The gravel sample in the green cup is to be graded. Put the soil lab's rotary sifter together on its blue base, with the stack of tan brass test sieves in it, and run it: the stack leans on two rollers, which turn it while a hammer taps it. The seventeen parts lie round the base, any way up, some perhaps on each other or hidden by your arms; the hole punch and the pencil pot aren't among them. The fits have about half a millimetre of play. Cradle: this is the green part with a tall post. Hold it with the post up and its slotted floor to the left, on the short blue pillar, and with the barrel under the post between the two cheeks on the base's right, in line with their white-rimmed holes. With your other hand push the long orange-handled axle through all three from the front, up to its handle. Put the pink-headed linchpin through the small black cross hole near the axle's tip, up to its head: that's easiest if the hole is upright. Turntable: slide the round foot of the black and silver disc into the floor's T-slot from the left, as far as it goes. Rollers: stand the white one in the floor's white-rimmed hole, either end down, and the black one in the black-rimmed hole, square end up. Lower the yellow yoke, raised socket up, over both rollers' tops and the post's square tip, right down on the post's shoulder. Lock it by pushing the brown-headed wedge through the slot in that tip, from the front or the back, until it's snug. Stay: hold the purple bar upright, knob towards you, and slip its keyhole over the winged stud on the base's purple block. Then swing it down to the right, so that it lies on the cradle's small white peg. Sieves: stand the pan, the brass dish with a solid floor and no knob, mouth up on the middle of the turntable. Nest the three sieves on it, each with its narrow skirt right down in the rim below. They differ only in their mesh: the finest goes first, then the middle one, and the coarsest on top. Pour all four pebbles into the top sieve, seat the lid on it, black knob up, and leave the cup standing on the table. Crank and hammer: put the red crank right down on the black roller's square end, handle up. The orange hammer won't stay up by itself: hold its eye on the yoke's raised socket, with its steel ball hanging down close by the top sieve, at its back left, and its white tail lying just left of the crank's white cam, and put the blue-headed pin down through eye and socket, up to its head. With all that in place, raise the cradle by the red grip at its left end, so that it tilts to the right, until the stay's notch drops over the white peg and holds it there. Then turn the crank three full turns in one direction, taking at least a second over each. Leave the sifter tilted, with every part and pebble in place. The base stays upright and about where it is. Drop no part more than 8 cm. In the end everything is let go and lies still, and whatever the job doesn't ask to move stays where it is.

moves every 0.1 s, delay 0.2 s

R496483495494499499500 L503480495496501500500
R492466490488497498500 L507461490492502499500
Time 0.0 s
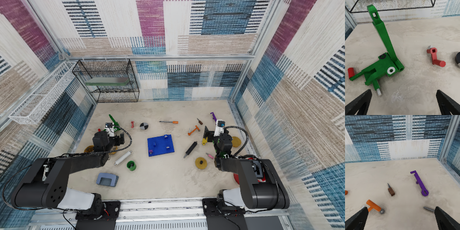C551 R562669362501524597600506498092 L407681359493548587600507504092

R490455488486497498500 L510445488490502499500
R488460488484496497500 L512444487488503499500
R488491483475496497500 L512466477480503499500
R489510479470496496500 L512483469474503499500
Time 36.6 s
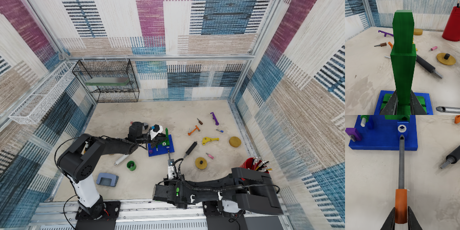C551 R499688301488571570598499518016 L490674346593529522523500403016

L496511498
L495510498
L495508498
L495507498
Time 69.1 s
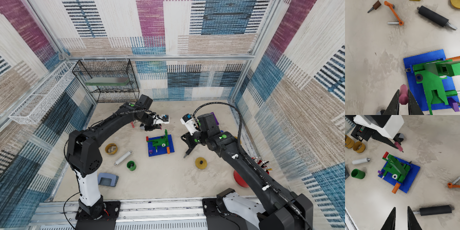C551 R511650334440568542572524565015 L481666358552584512498515401011

R501490512519495501500 L513506495489500498490
R500489511518495501500 L510508490490501499490
R500488511517495501500 L507509486491502500490
R501491509516496501500 L508509488491502500490
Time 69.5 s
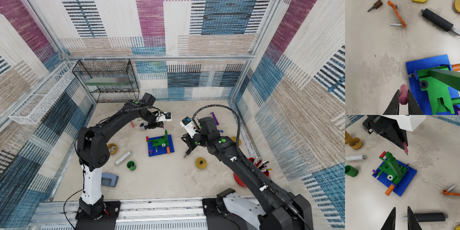C551 R512654335439564546568514571015 L484668361553585508500510401011

R502492509515497501500 L508510489492502500490
R502492508514497501500 L507510489492502499490
R502491509514497502500 L506510488493503499490
R501489508513497502500 L506508489493503499490
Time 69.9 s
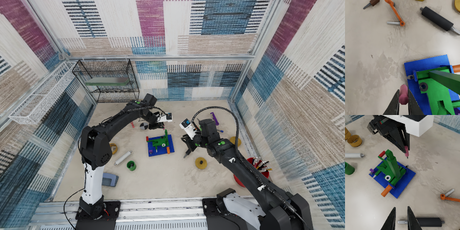C551 R512657336438562547566509575015 L484670361552585506499508400011

R501487508511498502500 L506507489494502499490
R500484507510499502500 L506505489494502499490
R501484507509500502500 L505502489495502499490
R501485507509500502500 L505502489495502499490
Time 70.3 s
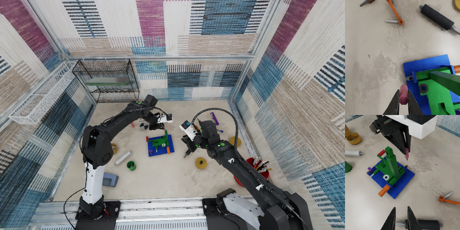C551 R512658336437561548564506577015 L485672361552585505499506400011

R501485506508500502500 L505502489495502499490
R501488505507500502500 L505502490495502499490
R501493504504500502500 L503502493496501500490
R500498502 L501501496
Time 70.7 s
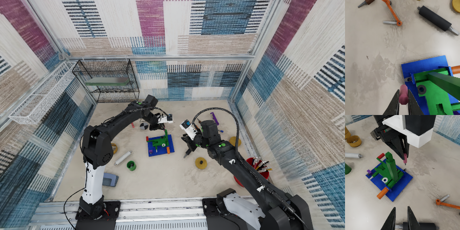C551 R512655337436557551563502577015 L486672359553585502497504400011

hold
hold
L500498501
L500498501
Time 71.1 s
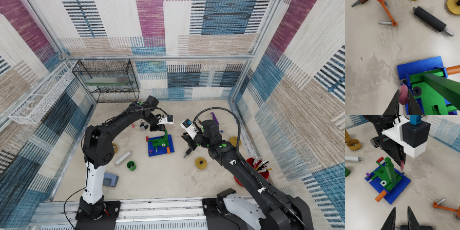C551 R512654338435555553563501577015 L486673358552585499497501400011

hold
hold
hold
L500503501
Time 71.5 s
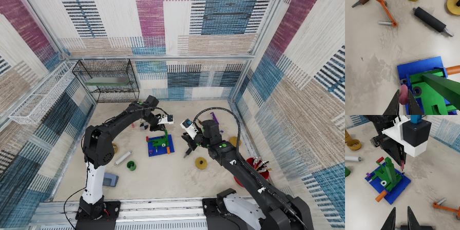C551 R512654338435555553563501577015 L486672358552585500497502400011

L500506500500501500490
L501509500
L501511500
L501511500
L500512499
L500511498
L500511497
L499510497
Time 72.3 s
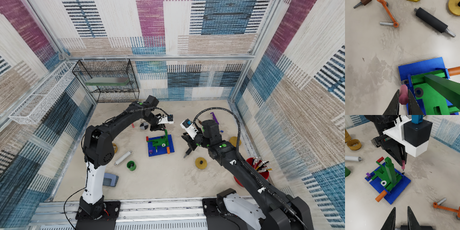C551 R512654338435555553563501577015 L486673359553585501497503400011

L499510497
L500508498
L500504500
hold
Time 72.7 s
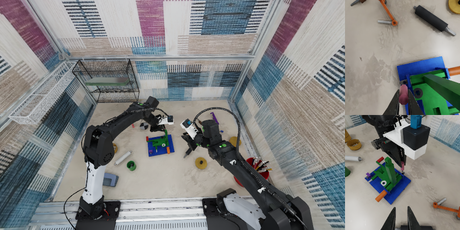C551 R512654338435555552563501577015 L486675358552585499497501400011

hold
hold
L500502499499501500490
L500503499
L500503499
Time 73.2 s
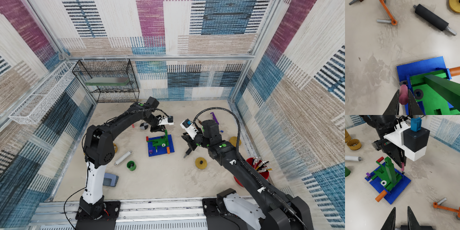C551 R512654338435555552563501577015 L486675358552585499497501400011

hold
hold
hold
L500503500
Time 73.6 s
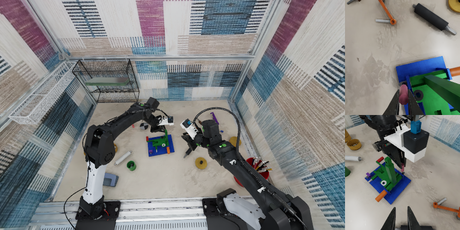C551 R512654338435555552563501577015 L487676358553585498496501400011

L500505500500501501490
L500505500
L500503501
L500501501
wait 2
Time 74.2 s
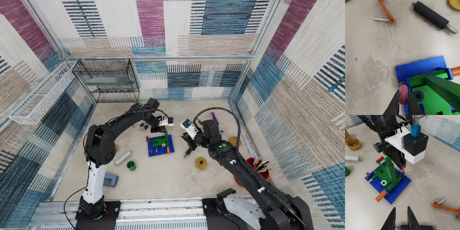C551 R512654338435555552563501577015 L487677358552585498495500400011

L500503501501501500490
L501506502
L501508502501502499490
L501510501
L501511501
L500510500
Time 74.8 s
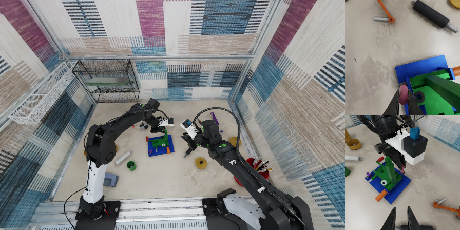C551 R512654338435555552563501577015 L487679358552585497494501400011

L500506500500501499490
L500503500
hold
hold
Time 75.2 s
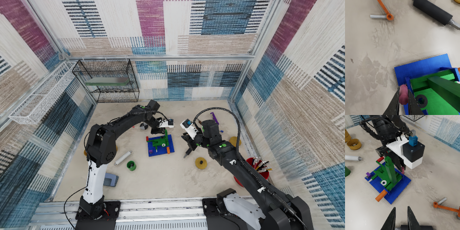C551 R512654338435555552563501577015 L487681358552585497493501400011

hold
hold
hold
hold
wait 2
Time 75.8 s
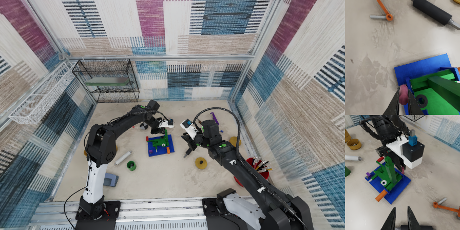C551 R512654338435555552563501577015 L487681358553585497492501400011

hold
L500502500500500501514
L500502500500500501514
L500501500500500501511
L500497501
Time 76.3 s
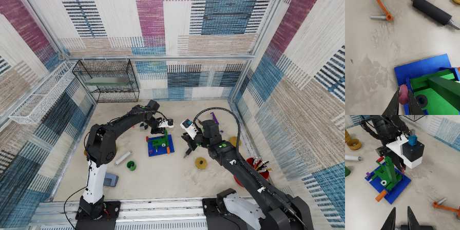C551 R512654338435555552563501577015 L487682358553585496492500400023

L500495501
L500495501
L500495501
L500495501
L500495501
L499495502
L499495502
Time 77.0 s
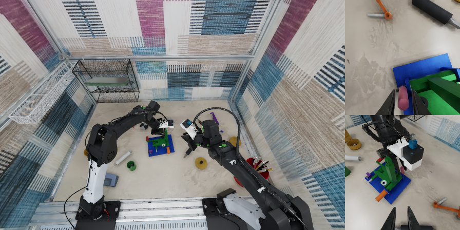C551 R512654338435555552563501577015 L487683357553585496492500400023

L499495502
L499496502
L499496502
L500496502
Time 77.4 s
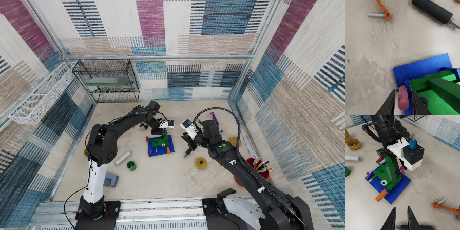C551 R512654338435555552563501577015 L487683358552585496492500400023

L500496501
L500497501
L499498500
L499498500
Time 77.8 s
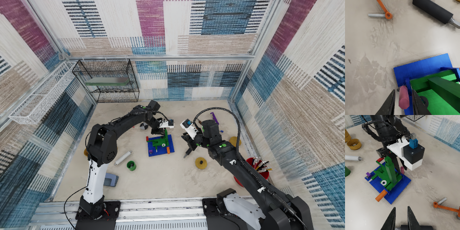C551 R512654338435555552563501577015 L487682358552585496492501400023

hold
hold
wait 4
L500502499
L500502499
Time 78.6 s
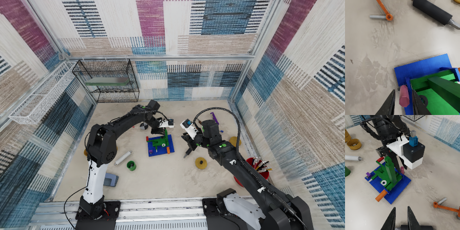C551 R512654338435555552563501577015 L487681358552585497492501400023

L490489499
L480476498498499501500
L474471502498496502540
L472471509498492503540
L473483513498487505539
L473496513496484507519
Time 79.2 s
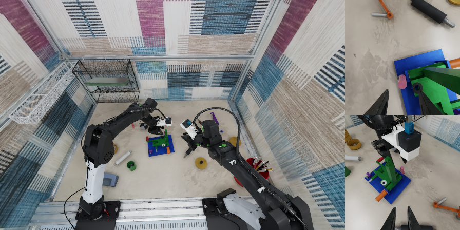C551 R512654338435555552563501577015 L481675359551586498495501400062

L471504515494479508510
L468506518494476509500
L465506521494473509500
L464505522495472509500
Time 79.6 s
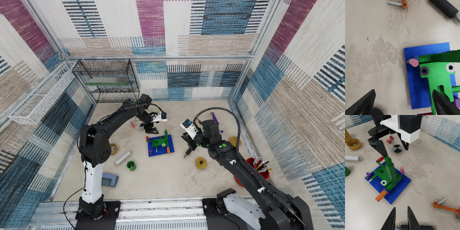C551 R512654338435555552563501577015 L473674363545589503511498401081

L463505521495472509500
L463506521495471509500
L463506519496472509500
L463507519496472509500
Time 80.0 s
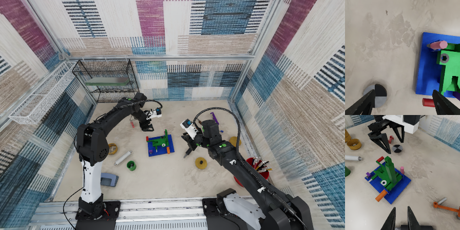C551 R512654338435555552563501577015 L462675369536593510536496407081

L464508517497473508500
L467507517498475507500
L473508514498480505500
L481512512498484504500
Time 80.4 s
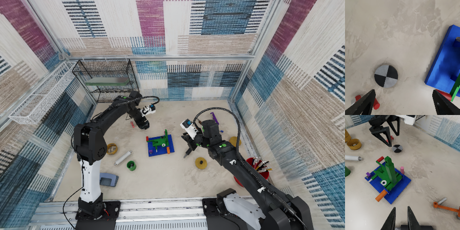C551 R512654338435555552563501577015 L452675373526595516558498419081

L487515511499488503500
L491518510499491503500
L493521509498492502500
L493524507497493502500
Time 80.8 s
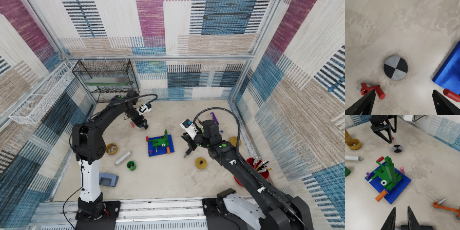C551 R512654338435555552563501577015 L448675375522596518566499425081

L492527506497493503500
L492529506496494503500
L492531505496494503500
L493528505496495502500
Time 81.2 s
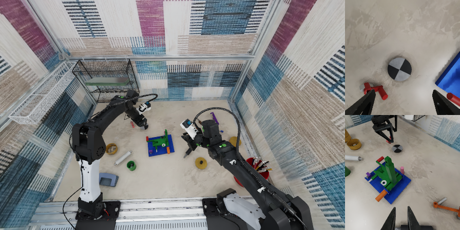C551 R512654338435555552563501577015 L447676377520596521570501428081

L494524504496495502500
L495522503496496502500
L495521503496497502500
L496520503497497502500
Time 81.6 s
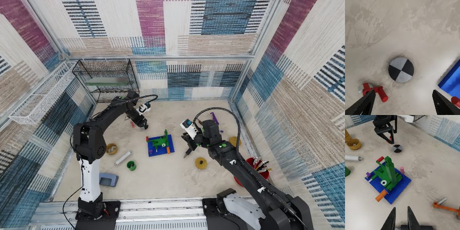C551 R512654338435555552563501577015 L446678377519596521571501430081

L496519503497497502500
L496516502497497501500
L497510501
L498503501
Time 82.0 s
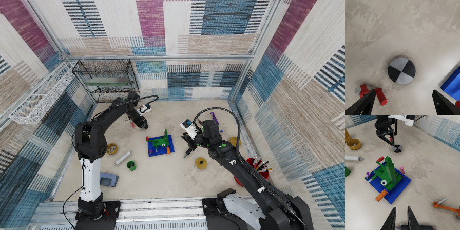C551 R512654338435555552563501577015 L446682377518597519572500431081

hold
hold
hold
hold
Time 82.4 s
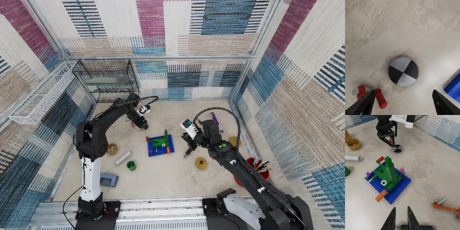C551 R512654338435555552563501577015 L445684378517597518573500432081

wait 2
L502508502
L503515504
L504521505
L504524503500500500500
L503520501
L503515501
L504512503
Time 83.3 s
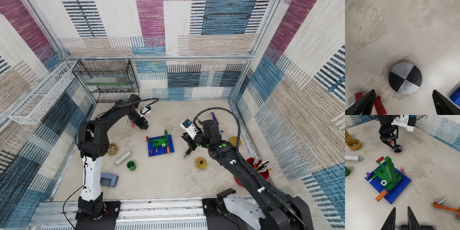C551 R512654338435555552563501577015 L445688379517597519574500432081

L504513502
L503515500
L502516499
L502516498
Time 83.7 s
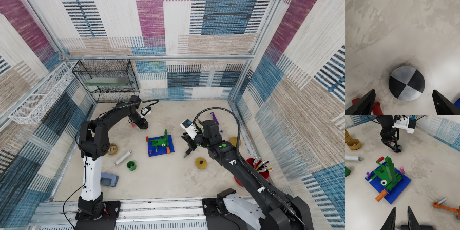C551 R512654338435555552563501577015 L446690381518596520574501433081

L502512498
L502509498
L502507498
L502506498
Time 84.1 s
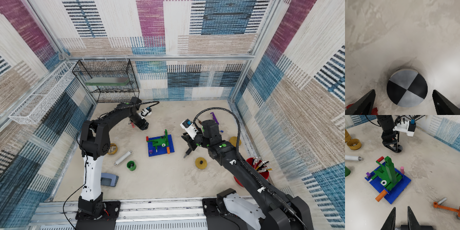C551 R512654338435555552563501577015 L446693381518596520574500433081

L502506497
L502506497
L502504497
L502502499
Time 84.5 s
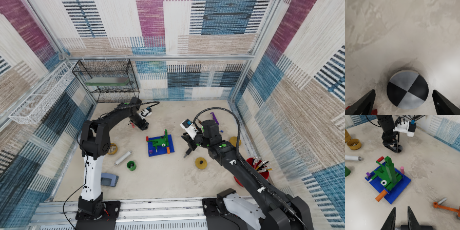C551 R512654338435555552563501577015 L446694381518596520574500433081

hold
hold
hold
hold
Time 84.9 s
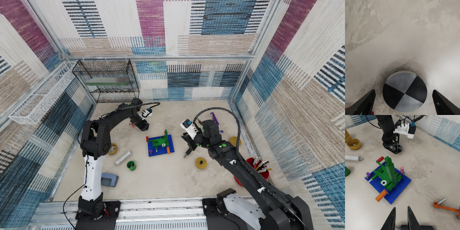C551 R512654338435555552563501577015 L446695380517597519574500432081

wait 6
L500499501500500500460
L500499501500500500460
L500499500499500500460
L500499499499500500460
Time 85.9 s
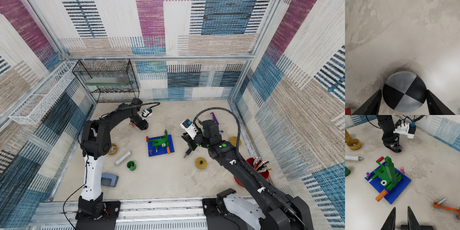C551 R512654338435555552563501577015 L446695380517597519574500433061

L500499499500500500460
L500499499500500500460
hold
hold
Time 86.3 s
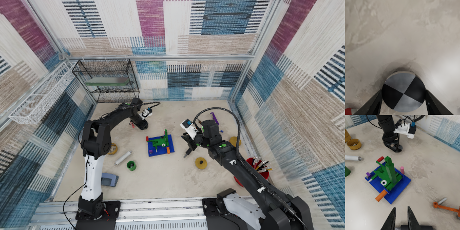C551 R512654338435555552563501577015 L446695380517597519574500433059

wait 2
L499485497499500500490
L498470494498499500490
L503455489499497500490
L508444485502496500490
L515440472503495500490
L520438463505494499490
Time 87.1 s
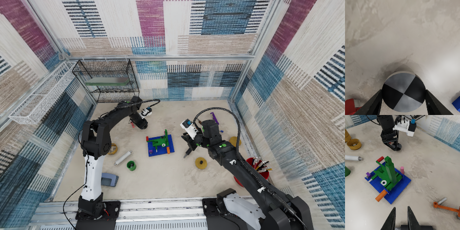C551 R512654338435555552563501577015 L446691378516598515575498434059

L520453458504494499490
L516471456502493500490
L512486461501493500490
L512494463501493500490
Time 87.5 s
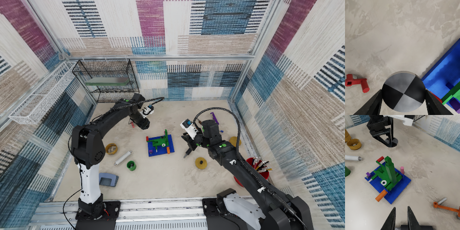C551 R512654338435555552563501577015 L455674365516597518577499436059

L513493466503493499490
L515490468505493499490
L511488482506495498490
L510489487506495498490
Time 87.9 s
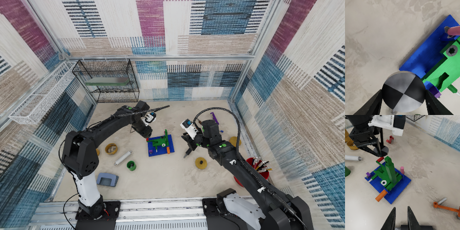C551 R512654338435555552563501577015 L459676350513598515580498439059

L509493489506495498490
L508496486505495499490
L510494486505496498490
L508491493506497497490
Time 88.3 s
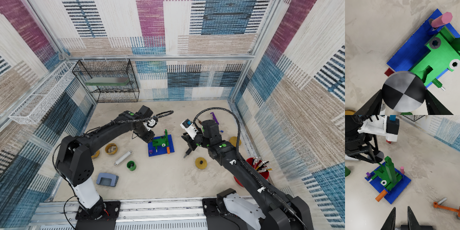C551 R512654338435555552563501577015 L462676344513598516581499442059

L504494499505497498490
L502497503505498498490
L501500504504498499490
L501502502504499499490
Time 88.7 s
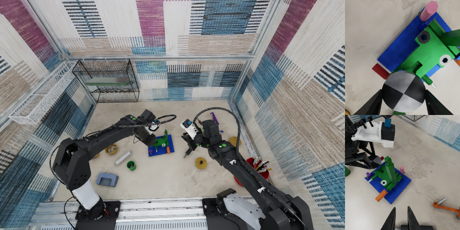C551 R512654338435555552563501577015 L465677341513598517582499443059

L502503503504499499490
L502504503503500499490
L502501503503500499490
L502499504503500500490
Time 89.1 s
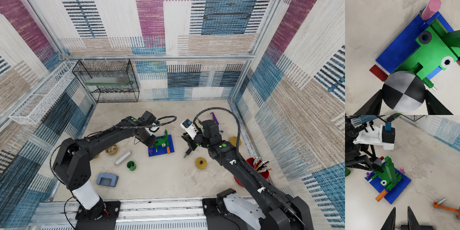C551 R512654338435555552563501577015 L465679340513598518583499444059

L501500503
L500500502
L500500503
L500500503
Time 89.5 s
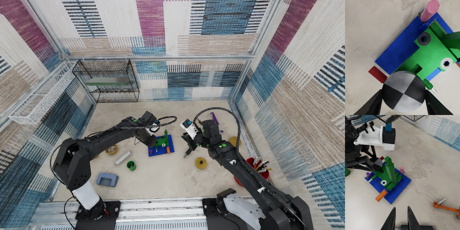C551 R512654338435555552563501577015 L465679340514597518583499444059

L500500502
hold
hold
hold
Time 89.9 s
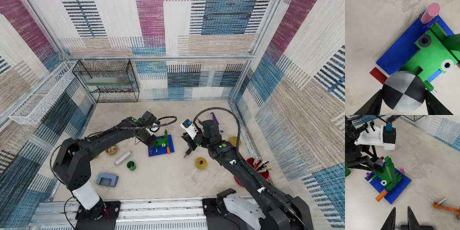C551 R512654338435555552563501577015 L465679341513597520583500444059

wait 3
L500501500
L500504501
L500506501
L500508501
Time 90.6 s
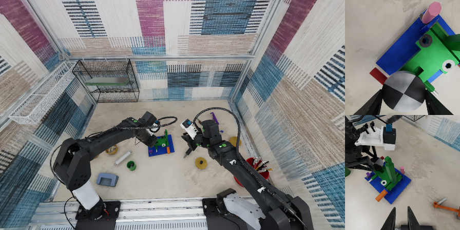C551 R512654338435555552563501577015 L465679341513597520583500444059

L500509501
L499510500
L499507501
L500505501
